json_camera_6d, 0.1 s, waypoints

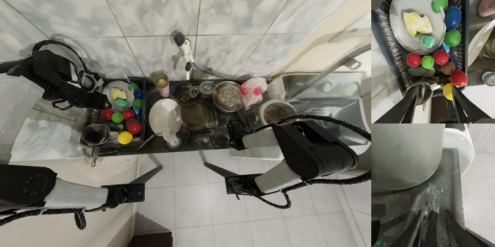R 397 93 669, 74 -3 67, 22 96 -20, 40. L -389 -86 486, -2 12 99, 99 11 0, 63. Camera 666, 3 -27 -96
{"right": {"position": [0.397, 0.093, 0.669], "rotation": [0.635, -0.292, -0.715, 0.219, 0.956, -0.195], "gripper": 0.040}, "left": {"position": [-0.389, -0.086, 0.486], "rotation": [0.109, -0.987, 0.120, 0.994, 0.110, 0.004], "gripper": 0.063}}

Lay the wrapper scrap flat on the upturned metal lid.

{"right": {"position": [0.396, 0.083, 0.686], "rotation": [0.654, -0.286, -0.700, 0.225, 0.957, -0.181], "gripper": 0.039}, "left": {"position": [-0.388, -0.086, 0.486], "rotation": [0.111, -0.986, 0.121, 0.994, 0.113, 0.007], "gripper": 0.063}}
